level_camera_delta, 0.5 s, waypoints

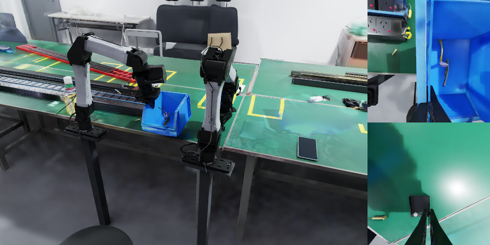R 182 662 1141, -9 99 13, 81 0 59, 8. L -145 551 1114, 17 94 30, 95 -7 -31, 3. Camera 689, 0 50 87, 100 0 0

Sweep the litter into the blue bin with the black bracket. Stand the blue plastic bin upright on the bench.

R499488498500500501516 L532502563499505500497
